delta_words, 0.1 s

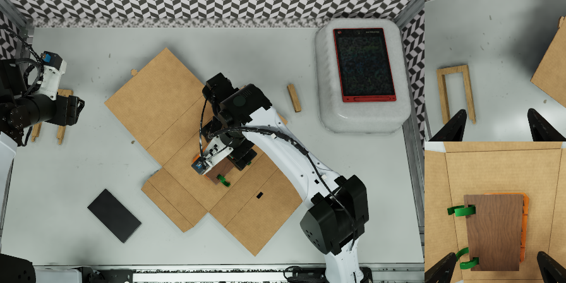R 34 772 170, -17 97 -17, -71 0 70, 91. L -341 693 276, 10 86 49, 97 2 -24, 67. Camera 851, 1 97 25, 100 -1 0

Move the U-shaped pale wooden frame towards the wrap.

R right 6 up 6 away 2 tipaway 0 open 1 L left 31 down 24 tipnear 7 ccw 2 tipleft 1 open 2
